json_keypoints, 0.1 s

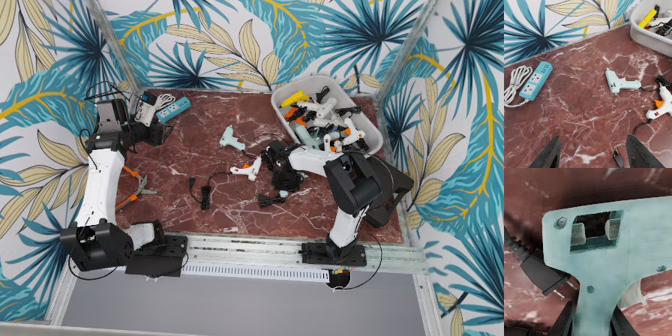R 232 -132 16, -2 0 -100, -15 -99 1, 31. L 326 282 273, 73 -36 -59, -44 -90 1, 57. Camera -188 -31 951, 48 2 -88, 5 -100 0
{"right": {"points": [234.7, -131.7, 135.8, 236.0, -107.0, 15.7, 228.5, -157.6, 16.1]}, "left": {"points": [239.0, 324.7, 343.5, 309.3, 247.0, 273.5, 343.1, 316.5, 272.9]}}

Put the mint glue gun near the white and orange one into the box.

{"right": {"points": [216.8, -114.0, 180.0, 210.0, -110.0, 59.8, 207.2, -129.8, 61.0]}, "left": {"points": [239.2, 324.9, 343.6, 309.5, 247.0, 273.5, 343.4, 317.0, 273.0]}}
